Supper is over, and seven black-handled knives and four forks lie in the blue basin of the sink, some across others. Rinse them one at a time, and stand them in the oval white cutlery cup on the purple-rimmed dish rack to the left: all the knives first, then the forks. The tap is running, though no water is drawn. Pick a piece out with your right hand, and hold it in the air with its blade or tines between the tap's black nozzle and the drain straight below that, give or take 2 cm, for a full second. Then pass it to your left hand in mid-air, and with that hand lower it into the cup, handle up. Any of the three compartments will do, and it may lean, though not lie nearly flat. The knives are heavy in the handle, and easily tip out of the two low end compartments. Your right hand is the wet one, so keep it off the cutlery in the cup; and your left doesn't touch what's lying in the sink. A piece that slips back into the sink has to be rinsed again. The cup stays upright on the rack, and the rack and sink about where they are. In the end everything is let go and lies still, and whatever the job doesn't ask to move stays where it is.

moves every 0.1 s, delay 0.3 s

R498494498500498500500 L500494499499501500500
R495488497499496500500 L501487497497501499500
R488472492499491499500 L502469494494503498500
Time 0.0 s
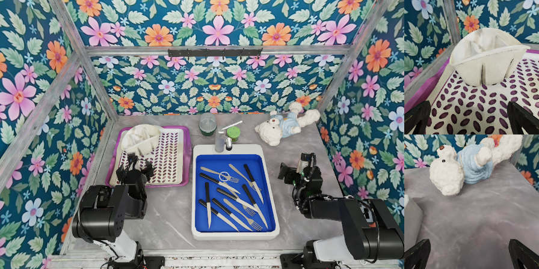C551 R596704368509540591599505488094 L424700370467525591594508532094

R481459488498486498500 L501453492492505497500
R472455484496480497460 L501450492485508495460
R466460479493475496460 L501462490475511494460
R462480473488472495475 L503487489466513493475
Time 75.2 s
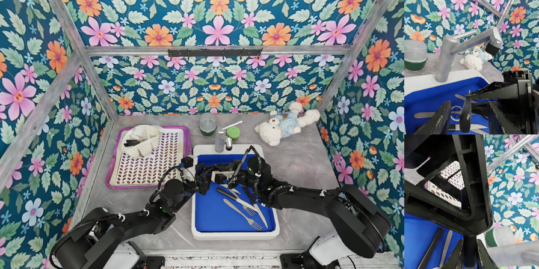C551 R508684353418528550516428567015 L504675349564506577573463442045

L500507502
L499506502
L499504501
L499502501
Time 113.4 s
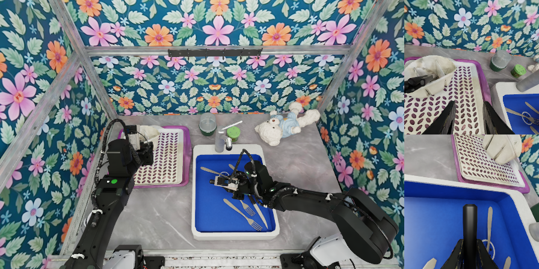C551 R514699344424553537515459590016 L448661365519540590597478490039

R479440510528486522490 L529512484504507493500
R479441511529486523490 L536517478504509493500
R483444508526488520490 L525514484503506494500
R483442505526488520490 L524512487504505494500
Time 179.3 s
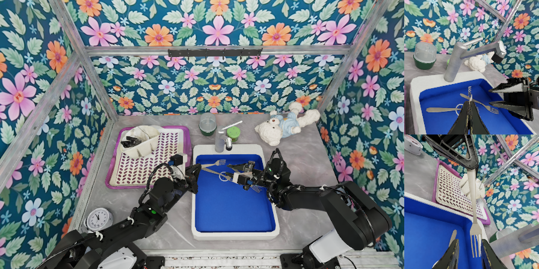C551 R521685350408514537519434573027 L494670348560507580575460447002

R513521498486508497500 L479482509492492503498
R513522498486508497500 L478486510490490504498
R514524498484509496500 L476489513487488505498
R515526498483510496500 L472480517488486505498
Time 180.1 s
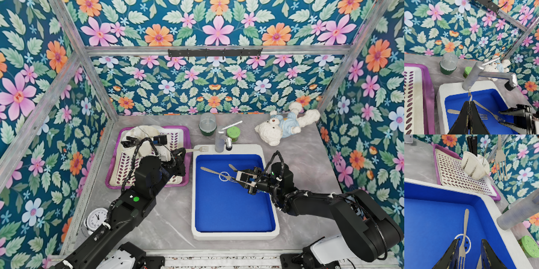C551 R528693350416528545529453583027 L481653356545520587584459466002

R516526499481512495500 L468484518486483505498
R514523499483511495500 L470485517487484505498
R513520501483512495500 L467484518487483505498
R513518503482512494500 L466485518486482506498
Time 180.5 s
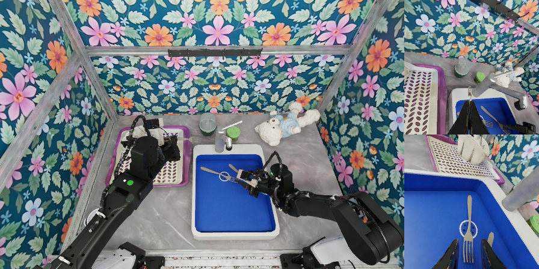C551 R532700350423540549537467587027 L473643364529532590590459485002

R511512505485511495500 L469487516487483505498
R510511506485511495500 L467489517487482505498
R511512504483512494500 L464491517486482506498
R510512503484510494500 L465492516487483506498
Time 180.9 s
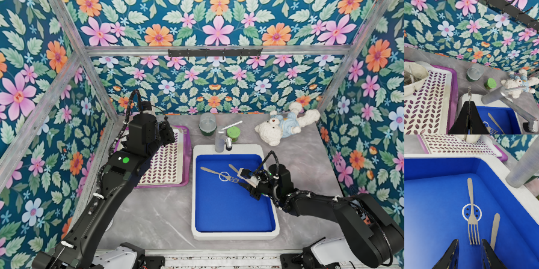C551 R536705350430551550545477586027 L466636371517541590592461501002

R509510504484511493500 L464495518487483506498
R509511504483511492500 L463500518487482506498
R509512503484510492500 L464501519487483505498
R509512503483510491500 L464509520488484505498
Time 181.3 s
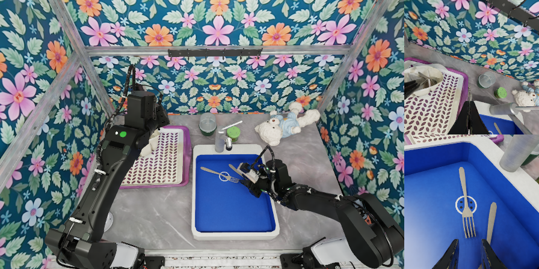C551 R538706353438560550553485583027 L459631379502550587592466518002

R509515501482510491500 L464515520488485505498
R507513501483509491500 L465517520488485505498
R505512499486506493500 L472513514491488505498
R505511498486506492500 L476513510492490504498
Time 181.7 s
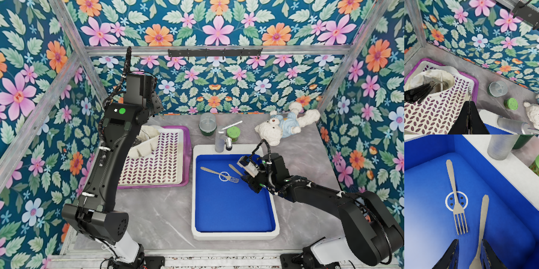C551 R540706356447570549561491578027 L450629388488558581590471534002

R505510498487506492500 L479512505493492504498
R503508500487506492500 L479509507495492503498
R503507499489505493500 L481510507496493503498
R503509497489504494500 L483510506496493503498
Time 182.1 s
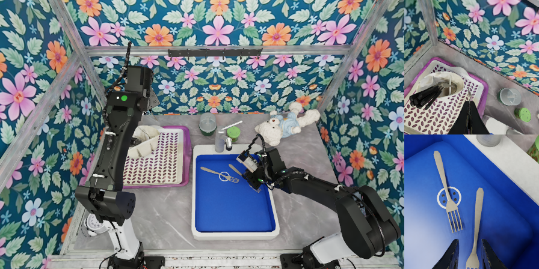C551 R542707359457579544568496573027 L443634396479564574587477544002

R503510495491503495500 L485507504497494503498
R503509497490503495500 L486505504497494503498
R502507499489504494500 L486505503497495503498
R502505502489505494500 L486505503497495503498
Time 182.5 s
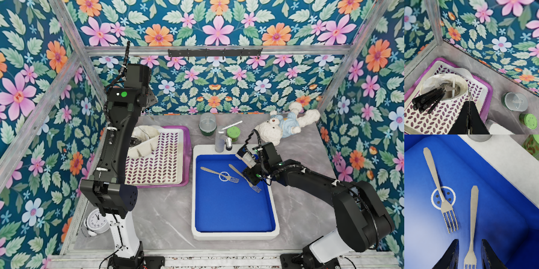C551 R542706360462583542571497570027 L440636398476566572585479548002

R502506500490504494500 L487506501497495502498
R503508496491503494500 L489505499497495502498
R503509494491502495500 L490503498498496502498
R502509494492501496500 L491502498498496502498
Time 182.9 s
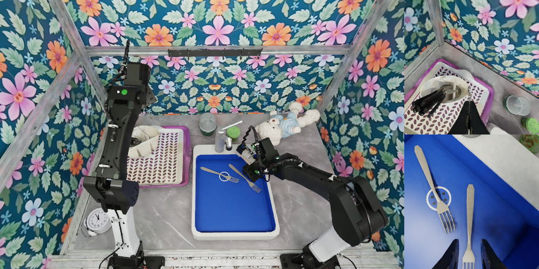C551 R543706363467586538574499567027 L439637400474566571585480549002

R500508495494500497500 L491502498498496502498
R500508496495500498500 L491502498498496502498
R500507496496500498500 L492503498498497502498
R499507497496499498500 L495503498499498502498
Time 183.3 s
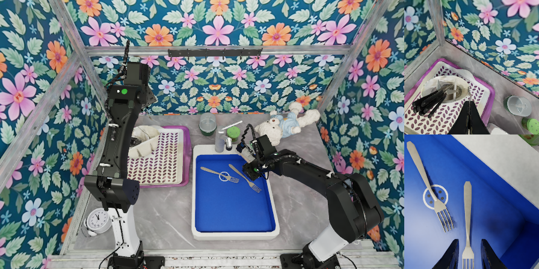C551 R544706363471589535576499565027 L438638401474567570584480550002

R499505497497499499500 L498501499
R499503498
R499501498
hold
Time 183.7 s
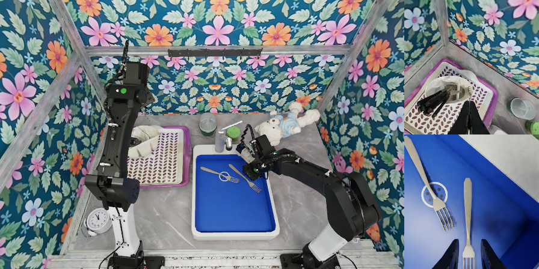C551 R544708362473591532576500565027 L436638400470567568583483553002

hold
L501498500
L501496500
L501495500
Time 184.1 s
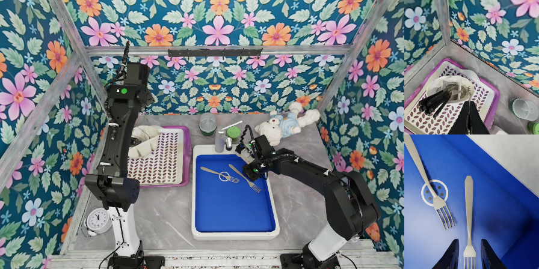C551 R544708361473591531576500565027 L436639400470568567583484554002

L501492499
L501492499
L501493498
L501493498
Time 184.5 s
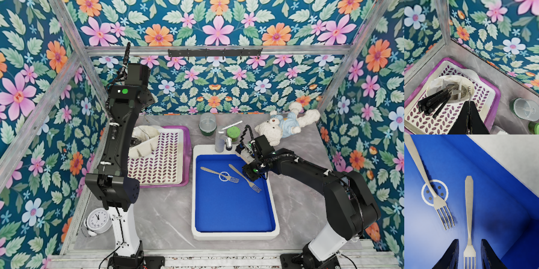C551 R544708361473591531576500565027 L436640401470568567583484554002

L501494498
L500495499
L500497499
hold
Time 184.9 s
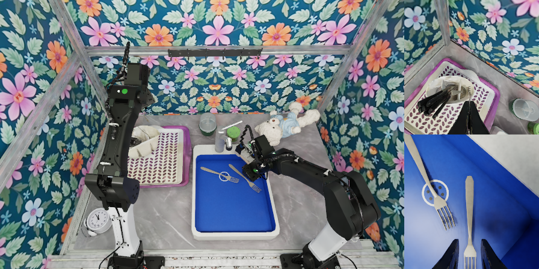C551 R544708361473591531576501565027 L436639400470567568583483554002

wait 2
R500502501 L500506502498501499498
R500505501 L498512504497501498498
R500509501 L496527509494502496498
R500512500 L493541513490502494498
R501513499 L492547514489502495498
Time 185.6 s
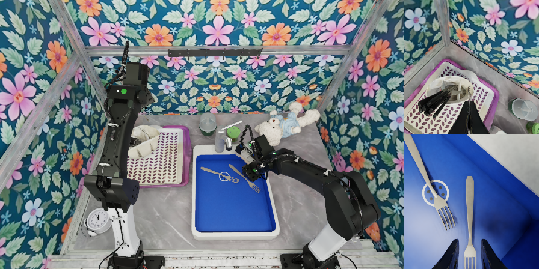C551 R544708361472591531576501565027 L436638400470567568583482553002

R502517497 L494556517487502494498
R502521496 L496565519485503494498
R502522495 L496568520484504494498
R502521495 L495569519484504494498
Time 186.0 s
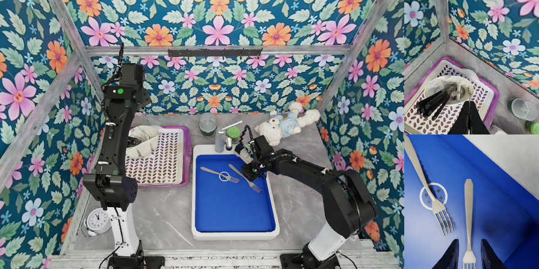C551 R543710363472590532576501565027 L433642401474570567582480554002

R502518496 L495564516486504494498
R501516497500499499500 L497556513487504495498
R501513497 L498547510489503496498
R502512496 L500543509491503497498
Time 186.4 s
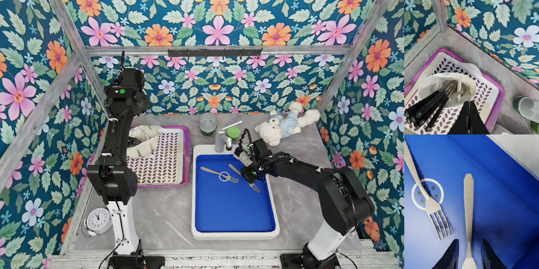C551 R543715362472591532576501565027 L431657407479578559582481554002

R503511495 L500539507492503497498
R503511494 L499535506493502498498
R503511493 L498536504492502498498
R503511493 L498538504492502498498
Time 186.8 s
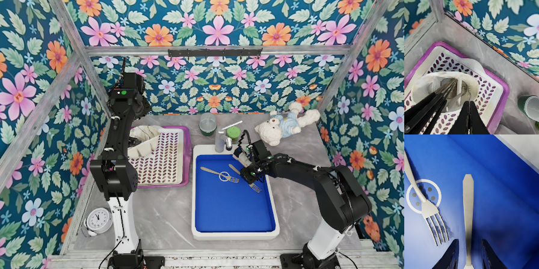C551 R543717363472590532576501565027 L431664409483582555582481554002

R504511494 L498540504491502498498
R504511494 L499541503491502499498
R504511494 L500539503492501499498
R504510493 L500536501493501499498
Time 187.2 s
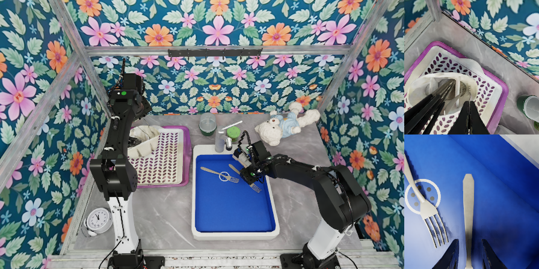C551 R543717363472590532576500565027 L431666410484582555582480553002

R504509493 L500532501493501500498
R504508493 L500526501494501500498
R504508494 L500521501495501499498
R504508494 L500521501495501500498
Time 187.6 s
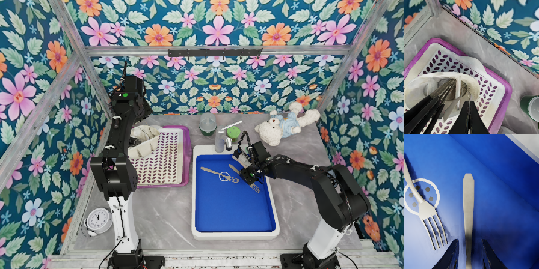C551 R543718363472590532576500565027 L431670410485583553582481554002

R504507495 L500522500495501500498
R502504497 L500521500495501500498
L500520499495501500498
L500513500496501499498
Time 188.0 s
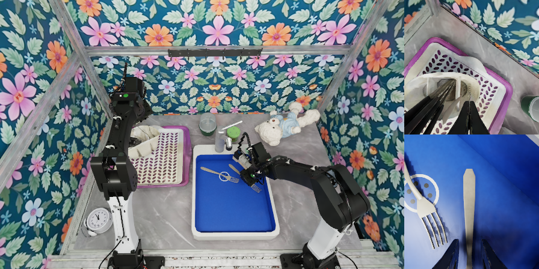C551 R543720362472591531576501565027 L431671410485583553582481554002

L500506499
hold
L498496498
L498495498
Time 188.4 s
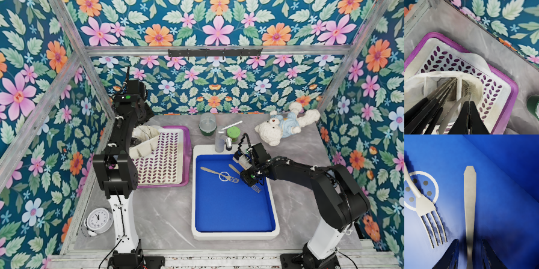C551 R543720362472591531575500566027 L431677411486586549583483554002

L499495498
L500495499
L501495499
L500495500
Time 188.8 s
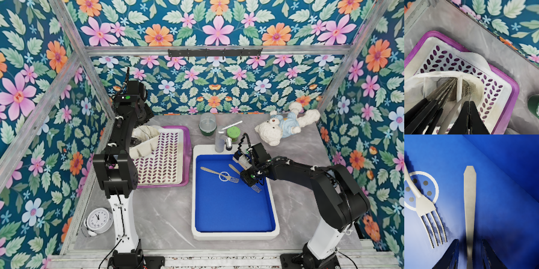C551 R543720362472591531575500566027 L431678410486586549583483554002

L500498500
L500498500
hold
hold
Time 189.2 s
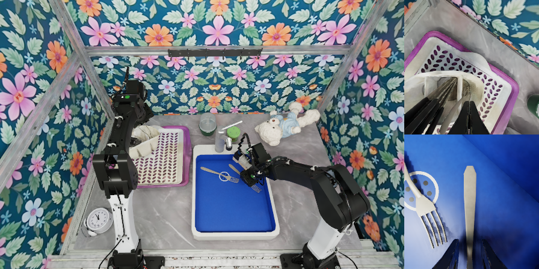C551 R543720362472591531575500566027 L430677410486586549583483554002

R501501499499500500473 L500499500501500500515
R501501499499500500473 L500499500501500500515
R502501499499500500490 L500499500501500500512
R502501499499500500492
R502501499499500500492
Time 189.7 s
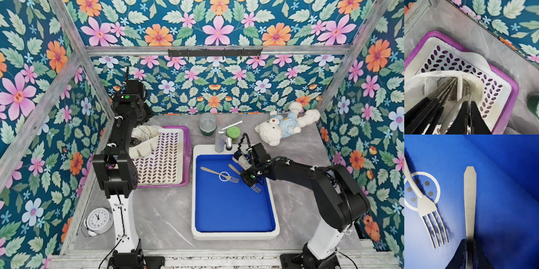C551 R543720362472591531575501566009 L430677410486586549583483554016

R502501500500501499492
R502497498 L500498499
R502492497 L500496500
R501479492500500501492 L500495500
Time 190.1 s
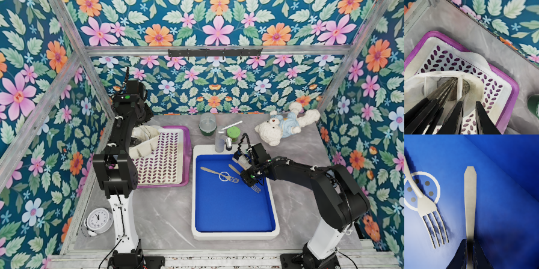C551 R543720362472591531575501566009 L430677410486586549583483554016

R501466488501500501492 L500495500
R498455479505497506492 L500496500
R493449476511494512492 L500497500
R491456480511494513492
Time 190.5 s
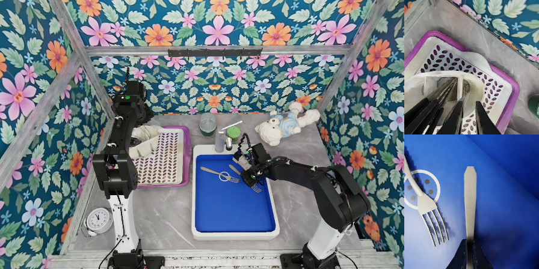C551 R544719360473591530575501566009 L430677410486586549583483554016

R487461481514491516492
R483462481516489519492
R480463480520486521492 L501496498
R475457486524484523492 L501492497
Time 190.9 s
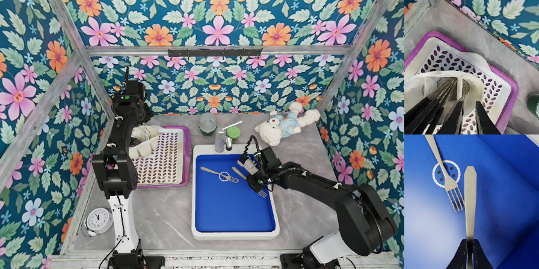C551 R546710352467588534573501568009 L430677410486586550583482554016

R470456497527483521492 L505485489501501500500
R467457502528482520492 L509478481502502500500
R466458508528482518492 L517479470505505499500
R467458510528483517492 L523484464508508498500
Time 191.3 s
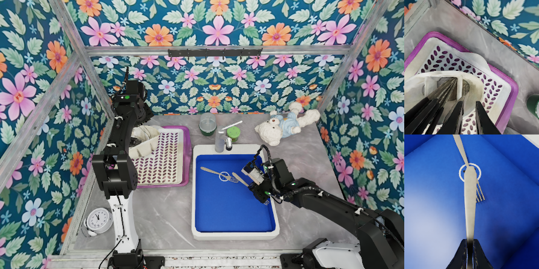C551 R544706341450577540564502577009 L430675410486585550583482553016

R471458512526485515492 L525492470509510497500
R471458513526486514492 L529493477512511497500
R471460513526486513492 L530496481514512497500
R472463512524486511492 L531500479513512497500
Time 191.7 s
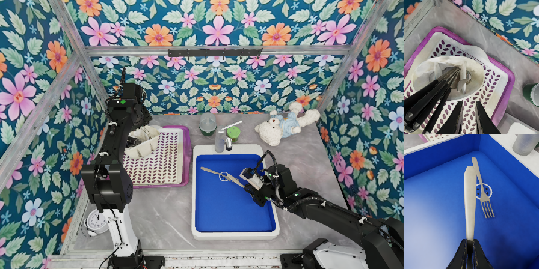C551 R539703341438565544554495584009 L433669398489584553584479550016

R472465512524486511492 L532497478515513497500
R472463512525485511492 L532494479516513496500
R473464512525485511492 L531495478516513496500
R472463512526485510492 L533496478516514496529
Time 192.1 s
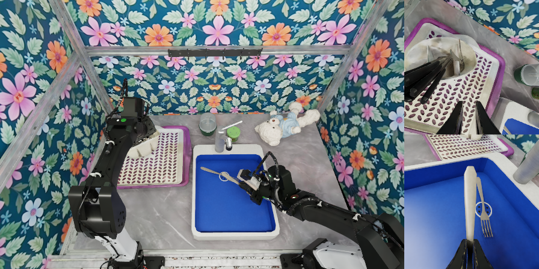C551 R533700343429553546544483588009 L442668386498577564588471537016

R472462512527485510492 L534498478516514496529
R473462512526486510492 L533499479515513497515
R472460513527485510492 L534499479515513496500
R471458514528485511492 L535499478516514496500
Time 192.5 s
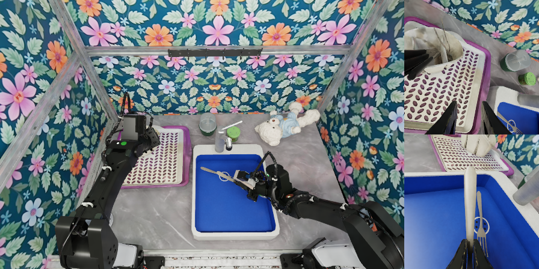C551 R528699346422544545535471589009 L450667375509566574590463522045

R471456514527485511492 L532501479515513496500
R470453516529485511492 L533501479515513496500
R469452516530485511492 L535501479516513496500
R472454514528486511492 L533502481515512497500
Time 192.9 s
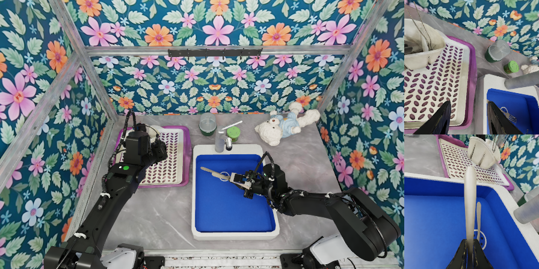C551 R524699348417538542527461588009 L458668366520556580591459507045

R474457512526486510492 L533502480515513496500
R476458510525486510492 L533502480516512496500
R478459509523488509492 L531502482515511496500
R482462507520490509492 L533503481516512496500
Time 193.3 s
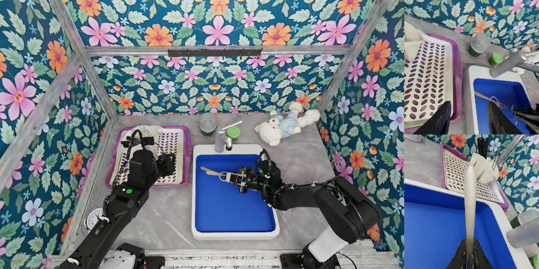C551 R518696352412528538519447583009 L468669357532544584589456489045

R485465505517492508492 L533501482517511496500
R487467504515493508492 L529501484516509496500
R489469504512495507492 L531500484516509496500
R491470503511496507492 L532498485518509495500
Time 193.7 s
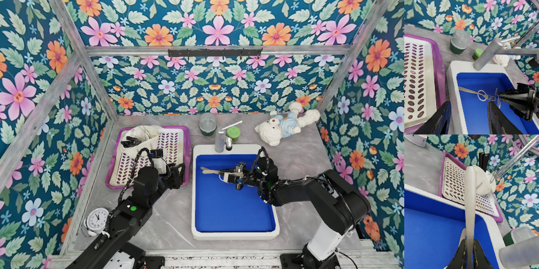C551 R514694354408520533514437577009 L478672348546532583584455471045

R492471503510496506492 L528498488515507496500
R492472503509496506492 L525497500513505496500
R492473503508496506492 L522495510510502497500
R493476502507497505492 L522497513509502497500
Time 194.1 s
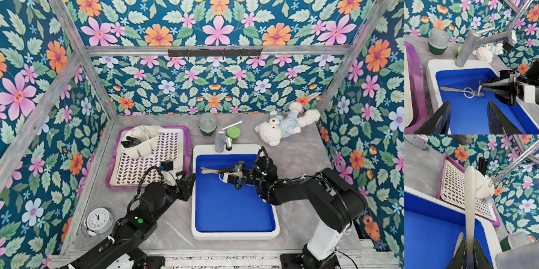C551 R513693354407518532513434574009 L489675340559517579577457452045

R496484500505498504492 L518496509507502497500
R498492499 L514489509507501496500
R500495499 L512487510507500496500
R500498500 L511491511505500498500
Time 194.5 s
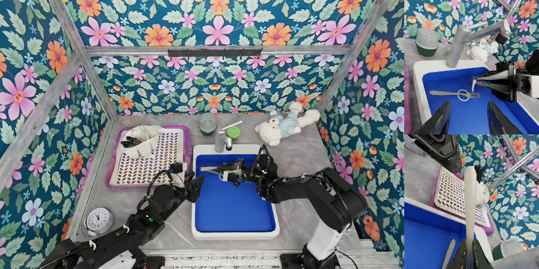C551 R511687355405512530513430570009 L495679343561515578576460448045

L511494511504500499500
L510494510503500499500
L508495508
L508497508
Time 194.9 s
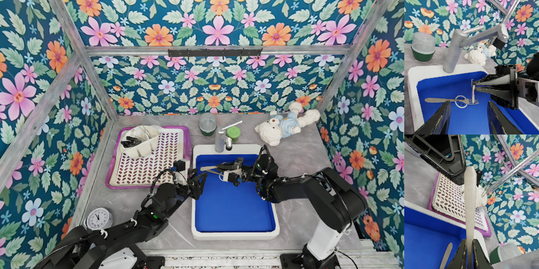C551 R511686355405510529514429569009 L497677345561511578575460447045

L507499509
L507500508
L505500505
L505498503
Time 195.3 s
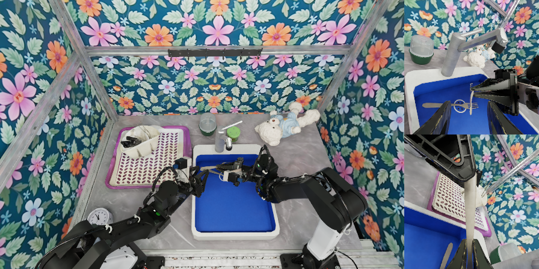C551 R511686355405510529514429569009 L499676347562510578574460447045

L505498503
L505499503
L504499503
L503500502
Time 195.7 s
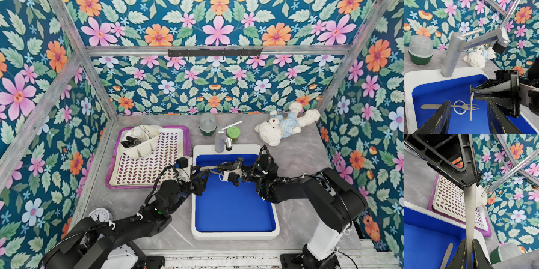C551 R511686355405510529514429569009 L500676348562510578574460447045

L502500501
hold
hold
hold
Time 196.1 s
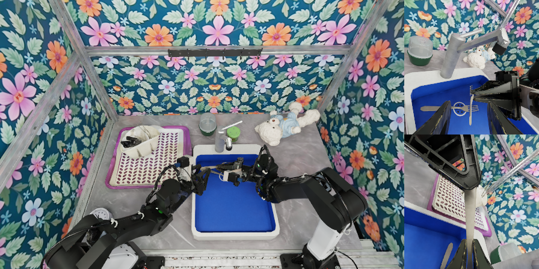C551 R511686355405510529514429569009 L500676349562509578574460446045

hold
hold
hold
L500501500500500500460
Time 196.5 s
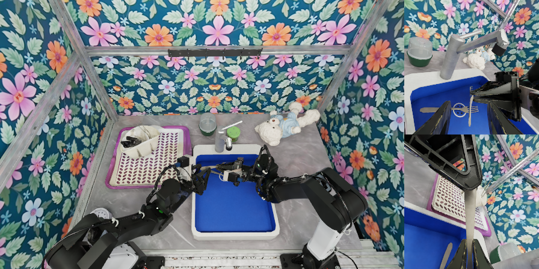C551 R511686355405510530514429569009 L501676349562509578574460446045

L500501500500500500460
L500501500500500500476
hold
hold
hold
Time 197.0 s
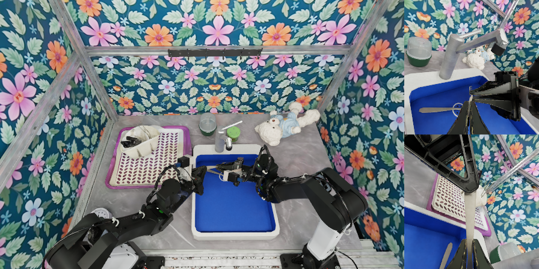C551 R511686355405510530514429569009 L501676349562508578574460446003

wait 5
R500500500499500499530
R500500499500500499530
R500500500500500500522
hold
hold
hold
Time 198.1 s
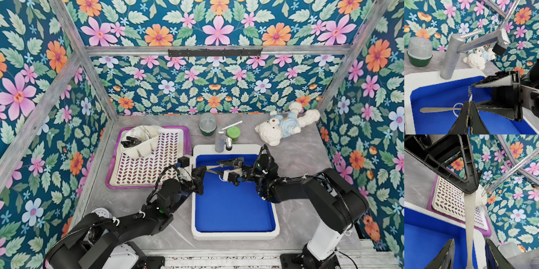C551 R511686355405510530514430570037 L501676349561509578574461446002

R506501498
R511501497
R521505494497501499500 L496496497
R529508492494503498500 L491492496
R518518499489506497500 L480483495499499500498
R502529504484508496500 L471479496497498501498
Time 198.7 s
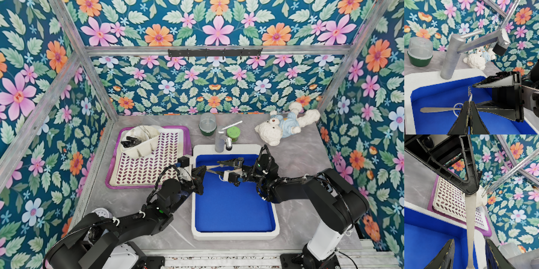C551 R511686354405511529514430570037 L501676349561509579575461446002

R495532506483507496500 L475486496495498502498
R490536509482508495500 L478489502491496504498
R488532514482509495500 L480489509488494506498
R485531517482510495500 L474482514487491506498
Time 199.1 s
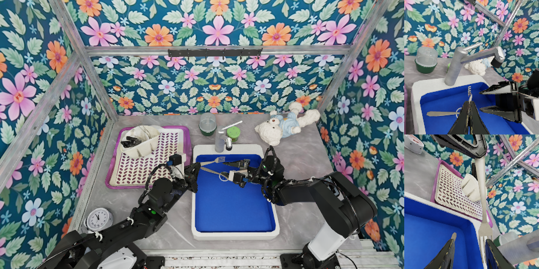C551 R516689354407514533516434574037 L494668349559504581575460447002

R490526512486508496500 L481487508489493504498
R494527511485509496500 L480490509487492504498
R496528512483509495500 L478493512485490504498
R493528513482509495500 L474487516485487504498
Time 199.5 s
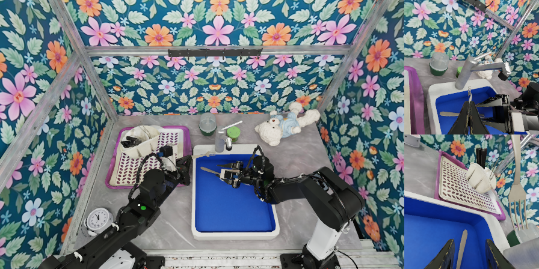C551 R510696357410524536518446582037 L486658352551510585581460456002

R495528513481510495500 L472481518486485504498
R498529511479510494500 L471484519484484504498
R500528509480509494500 L472489517484485504498
R503526509479509494500 L470489517484484504498
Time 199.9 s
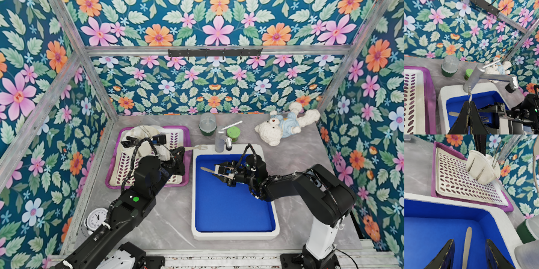C551 R508701360413530538522455586037 L481652356544519588585460466002

R505525507478509494500 L470488517483483504498
R506524505479509494500 L472489516485484504498
R509523505478509493500 L470489516485483504498
R511523505477509493500 L467491516484482504498
